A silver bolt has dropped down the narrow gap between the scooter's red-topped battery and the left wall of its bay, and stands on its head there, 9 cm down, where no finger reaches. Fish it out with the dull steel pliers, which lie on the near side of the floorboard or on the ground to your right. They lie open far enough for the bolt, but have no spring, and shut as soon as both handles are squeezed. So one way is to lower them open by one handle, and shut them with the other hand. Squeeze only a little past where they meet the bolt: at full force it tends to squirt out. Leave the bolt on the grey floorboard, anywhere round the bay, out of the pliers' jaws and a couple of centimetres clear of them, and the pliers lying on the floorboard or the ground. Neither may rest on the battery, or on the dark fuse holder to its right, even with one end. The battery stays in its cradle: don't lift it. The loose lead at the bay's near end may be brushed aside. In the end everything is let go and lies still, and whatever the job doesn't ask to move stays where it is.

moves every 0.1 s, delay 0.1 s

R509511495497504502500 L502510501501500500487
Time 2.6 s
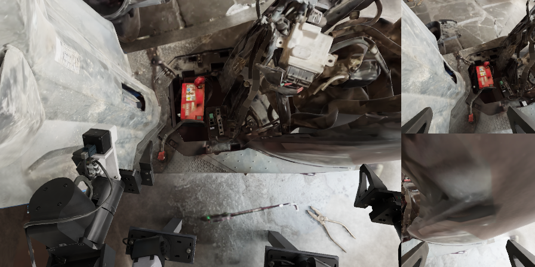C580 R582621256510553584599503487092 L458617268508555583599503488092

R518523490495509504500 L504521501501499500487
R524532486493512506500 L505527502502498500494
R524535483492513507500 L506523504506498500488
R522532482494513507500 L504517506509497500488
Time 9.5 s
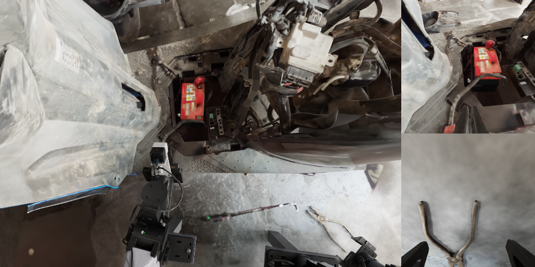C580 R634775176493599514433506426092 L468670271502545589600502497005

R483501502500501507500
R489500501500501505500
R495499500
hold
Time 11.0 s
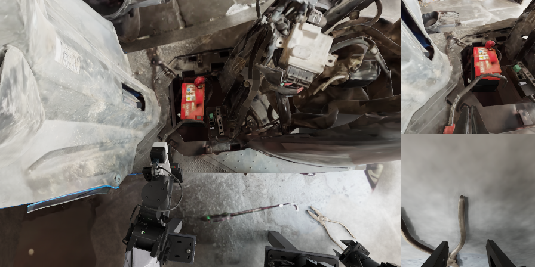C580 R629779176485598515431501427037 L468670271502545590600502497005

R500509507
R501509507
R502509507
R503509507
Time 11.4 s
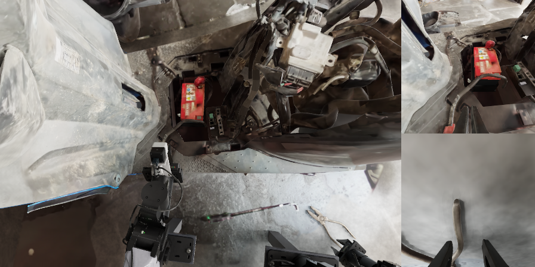C580 R628782177483597515431499428036 L468670271502545590600502497005

R505508506501499497500
R506505506501499497495
R508503505501499496495
R507503505501499496500
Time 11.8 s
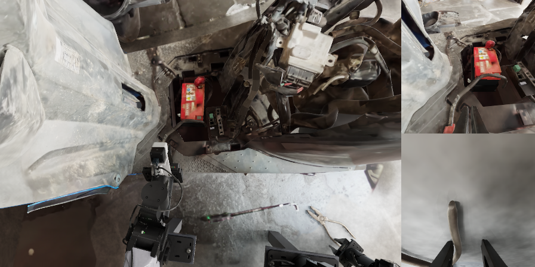C580 R627783177483597515431499428032 L468670271502545590600502497005

R508503505501499496500
R508503505501499496500
R508503505501499496500
R508503505501499496468
R507503505501499496468
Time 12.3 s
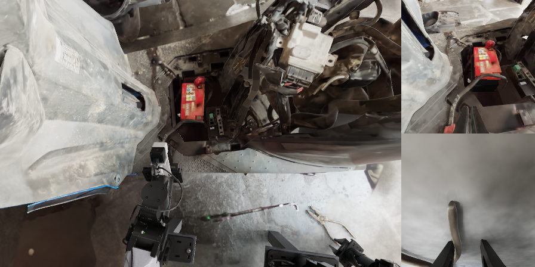C580 R627783177482597514431498428012 L468670271502545590600502497005

R509503505501499496488
R509503505501498496491
R509503505501498496491
R509503505501498496491
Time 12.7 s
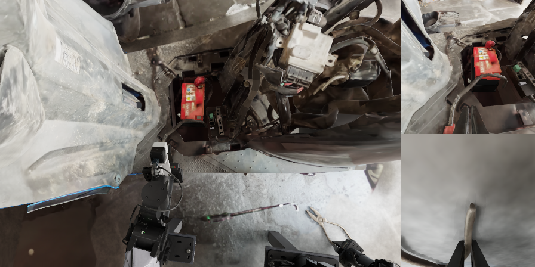C580 R627783177482597514431497428009 L468670271502545590600502497005

R509503505501498496491
R508503505502498496491
R508503504502498496491
R508503505502498496491
R508503505501498496491
R508503504501499496491
R508503504501499496491
R508503504502498496491
R511479504502498495491
R514456504502499494491
R516433505503498493491
R520416505503498493491
R520412507503497492491
R514414512503495493491
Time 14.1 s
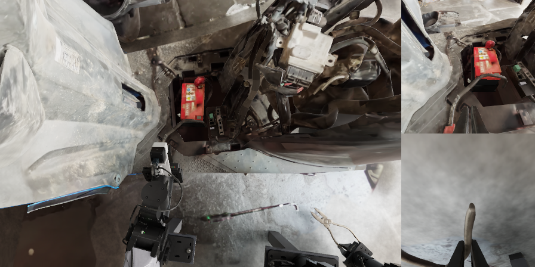C580 R632764177490599512432502427009 L468670271502545590600502497005

R500417520504491496491
R493419525503488498491
R490421529503484496491
R491421531502482494491
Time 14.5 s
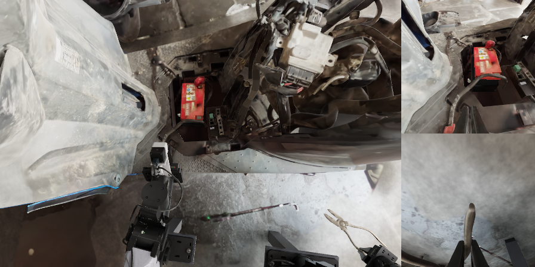C580 R635741183498599511440508420009 L468670271502545590600502497005

R489425532501480493491
R488430533500479492491
R485436533499478492491
R482441531498478492491
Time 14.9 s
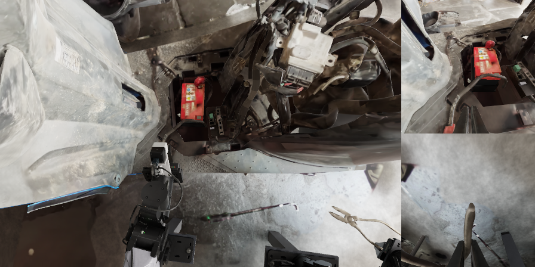C580 R636719195509599511460514409009 L468670271502545590600502497005

R480446529497478492491
R480449527497478491491
R479452526497478490491
R479454525498478489491
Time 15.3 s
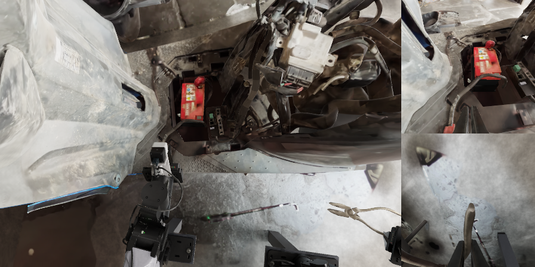C580 R632702209518597514488516402009 L468670271502545590600502497005

R478456524498478488491
R477457523499478488491
R476459522499478487491
R476460522499478487491
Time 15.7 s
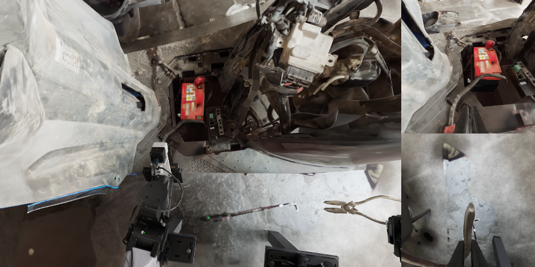C580 R627690219525595519510517402009 L468670271502545590600502497005

R475462521500479487491
R475463520501479486491
R475463518502479486491
R474464517503479485491
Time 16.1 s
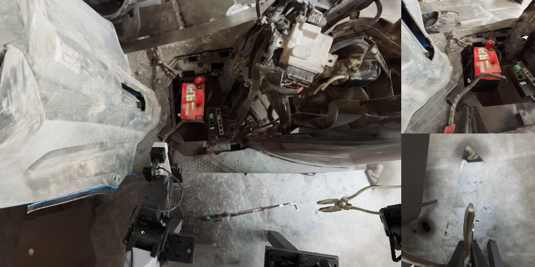C580 R618680228530591527535515408009 L468670271502545590600502497005

R473466517503479485491
R473467517504478485491
R473469515505479485491
R473470514506479485491
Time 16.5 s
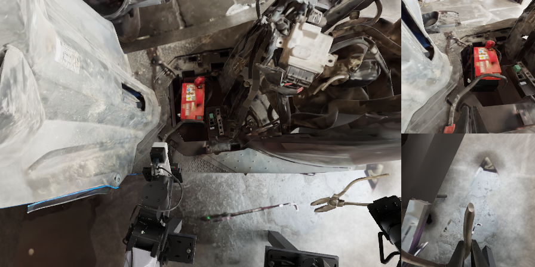C580 R608671236533587538558513420009 L468670271502545590600502497005

R472471514507479485491
R472471514508479485491
R472472514509479486491
R473473514510479486491
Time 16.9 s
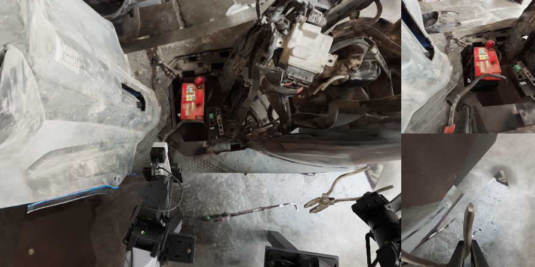C580 R595663242529580552579510440009 L468670271502545590600502497005

R473473515512479487491
R472473516513479487491
R471472518514478488491
R469471520515477489491
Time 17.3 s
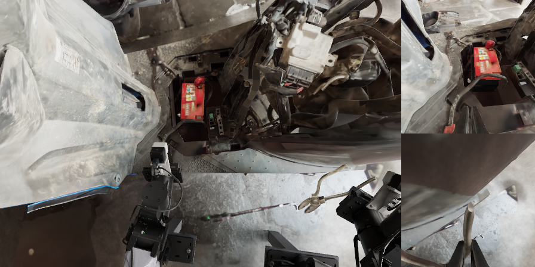C580 R585659245522576561590507458009 L468670271502545590600502497005

R469470522517477491491
R468468524519477492491
R466465527521477493491
R463462529522475494491
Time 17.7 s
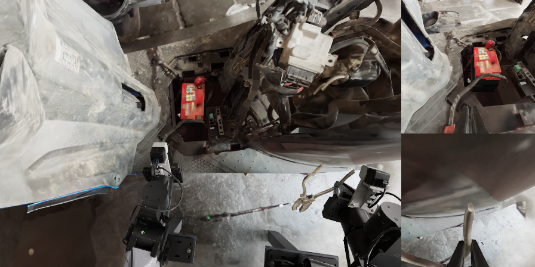C580 R572656250509571570599504484009 L468670271502545590600502497005

R461459529522475496491
R460458529523475497491
R471461525521482498491
R470458527521482500491
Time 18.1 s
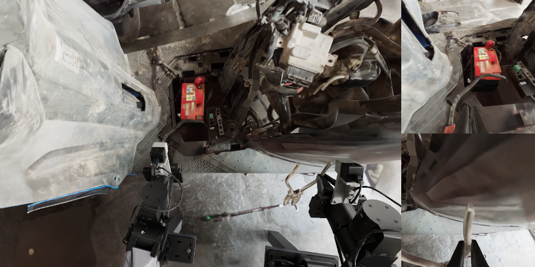C580 R561653254494566575600503505009 L468670271502545590600502497005

R468455528522481500491
R471454526521483501491
R467448527523482502491
R464442529524481503491
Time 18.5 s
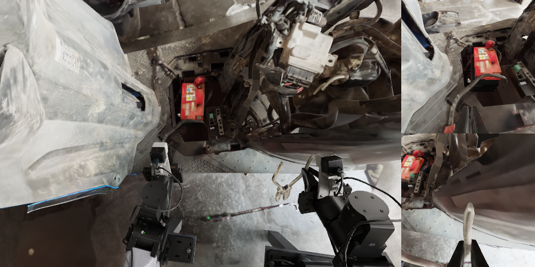C580 R552654257482566573598504520009 L468670271502545590600502497005

R467441528525482503491
R464441528525481504491
R462441527524480504491
R464443525523481504491
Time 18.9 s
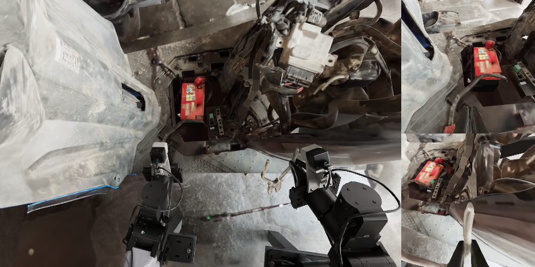C580 R542649262468561572593505536009 L468670271502545590600502497005

R462441526524480506491
R460440526524480507491
R462442524523481507491
R459441524524480507491
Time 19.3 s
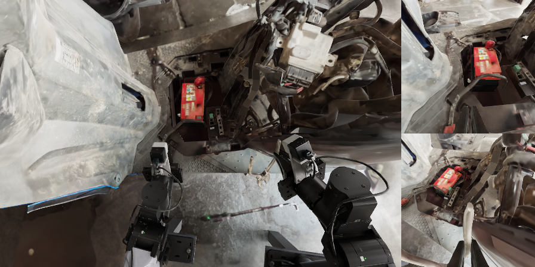C580 R531646267454557568585507552009 L468670271502545590600502497005

R458440524524479508491
R461441522523481508491
R459441523523480509491
R457441522524479510491
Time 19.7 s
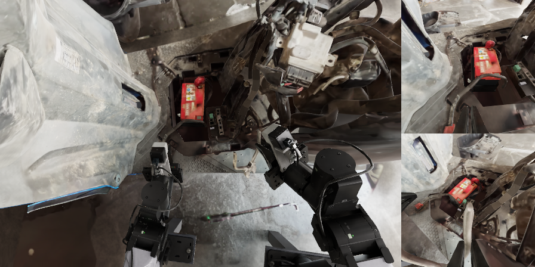C580 R519642272440552561574507567009 L468670271502545590600502497005

R461443520523480510491
R459444520523479510491
R457444520523478511491
R460445519522480511491
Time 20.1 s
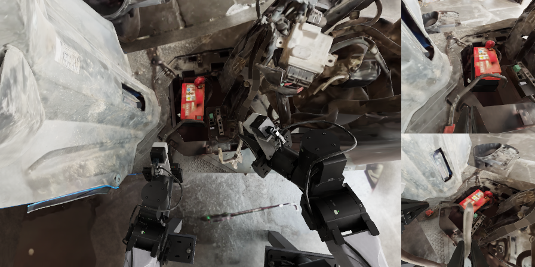C580 R509639277429547553563508577009 L468670271502545590600502497005

R459448518522479512491
R458449518522478512491
R461450517522479511491
R460453518521479512491
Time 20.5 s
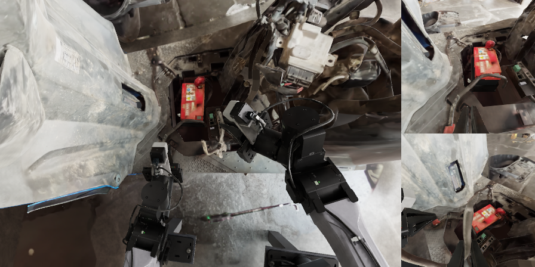C580 R497638283419540542549508587009 L468670271502545590600502497005

R460456518521478512491
R462457517520479512491
R462462518520479512491
R462465518519479512491
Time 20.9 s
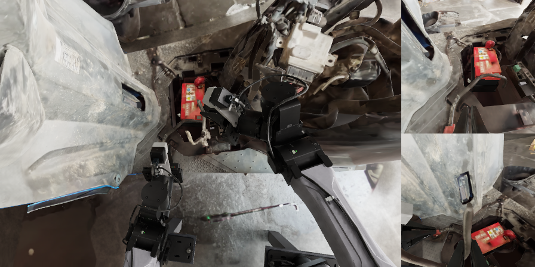C580 R487639289411535529534507594009 L468670271502545590600502497005

R464467519519480512491
R465472520517481512491
R468475520516482511491
R473473516515485510491
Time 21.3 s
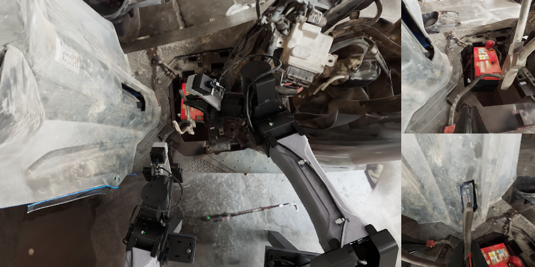C580 R475643298405528516518504598009 L468670271502545590600502497005

R477475515514487509491
R481477512512488508491
R482479512511489508491
R488479506510490507491
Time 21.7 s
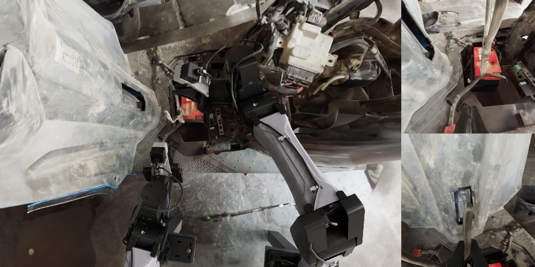C580 R469646305404525511511500599009 L468670271502545590600502497005

R490480502508491506491
R491478501508492506491
R491476502509493506491
R492477501508493506491
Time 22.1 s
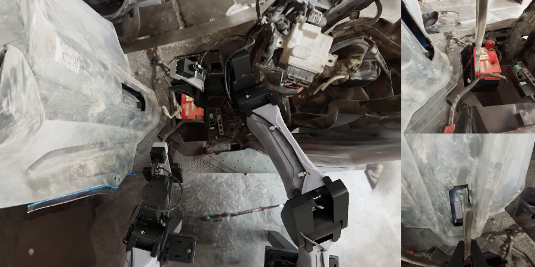C580 R467648307404525508509500600009 L468670271502545590600502497005

R493477501508493506491
R494477501508493506491
R494477501508493506491
R494477500508493506491
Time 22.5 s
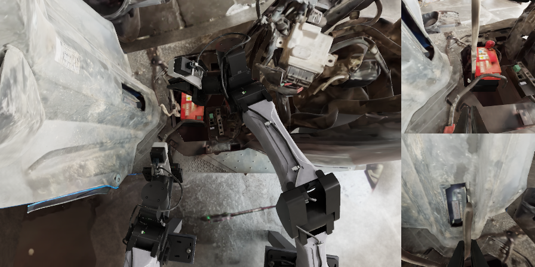C580 R466651309403525507507500600009 L468670271502545590600502497005

R495475499508494506491
R496473497507494506491
R497471496507495506491
R497469496508495506491
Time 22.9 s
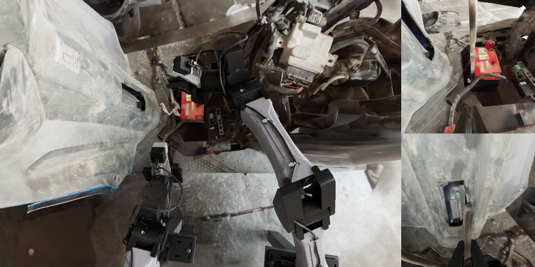C580 R465652309403525506506500600009 L468670271502545590600502497005

R497470495508495506491
R497470496508495506491
R498471496508495506491
R498474498507496505491
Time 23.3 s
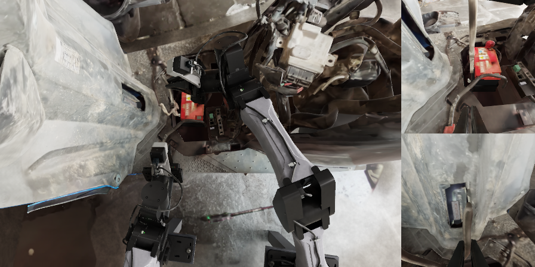C580 R464649309403523504504499600009 L468670271502545590600502497005

R499481498506498503491
R500486500504499502491
R501490500503500501491
R501491500
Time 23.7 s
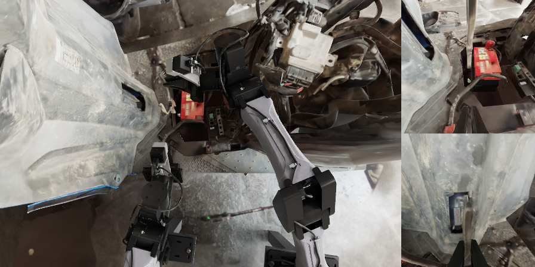C580 R464647308402520502501496600009 L468670271502545590600502497005

R501492500
R501492500
R501493500
R501493500
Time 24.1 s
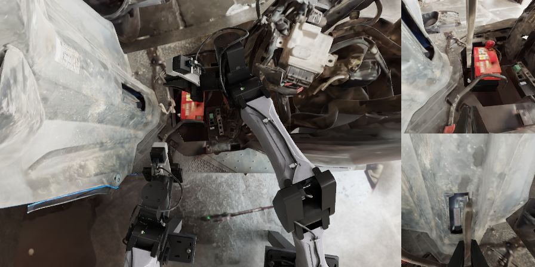C580 R464646308402520502501495600009 L468670271502545590600502497005

R501493500
R501495500
R501497501
hold
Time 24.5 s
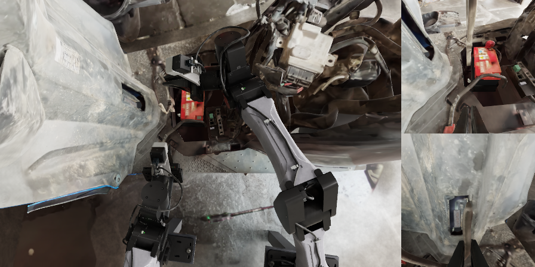C580 R464644308402519502501494600009 L468670271502545590600502497005

R501503501
R500503501
R501503501
R501503501
R500503501
R500503501
R500513500
R499523499
R498532498500500498492
R498540497
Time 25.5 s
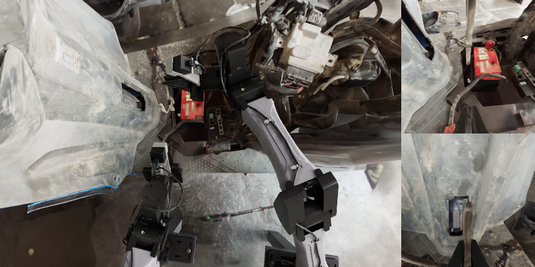C580 R464647308402519502501493600009 L468670271502545590600502497005

R497540497500500498492
R496543497
R496540497500500498491
R496538499
